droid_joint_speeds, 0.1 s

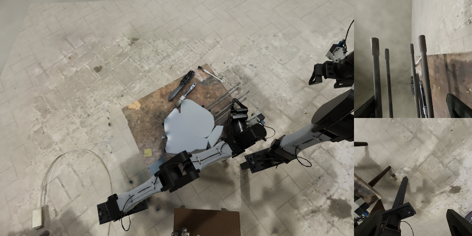R joints -50 95 98 -93 -1 -23, 185 -557 212, 1 2 -100, -46 -89 -2, 88. L joints -81 157 125 3 -67 63, 252 -254 76, 96 -20 -19, -19 4 -98, 92. Camera 1 31 865, 34 -4 -94, -30 -95 -7

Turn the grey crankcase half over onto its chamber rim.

[0.00, 0.00, 0.00, 0.00, 0.00, 0.00, 0.04, -0.12, -0.24, -0.35, -0.07, -0.11, -0.18, 0.00]
